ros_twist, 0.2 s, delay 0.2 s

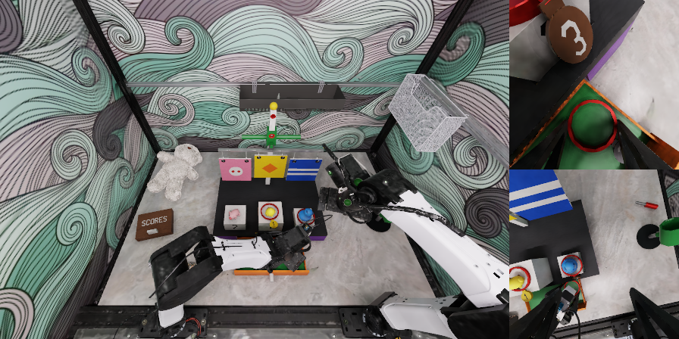R 279 -199 223, 40 -8 -91, -24 -97 -2, 97. L 211 -79 24, 34 -41 -85, -77 -64 0, 65. Camera -55 59 792, 65 0 -76, 0 -100 0

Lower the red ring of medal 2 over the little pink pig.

right_twist: {linear: {x: 0.000, y: 0.000, z: 0.000}, angular: {x: 0.00, y: 0.00, z: 0.00}}
right_gripper: {position: 0.097}
left_twist: {linear: {x: -0.028, y: 0.075, z: 0.156}, angular: {x: -0.02, y: -0.01, z: 0.00}}
left_gripper: {position: 0.059}
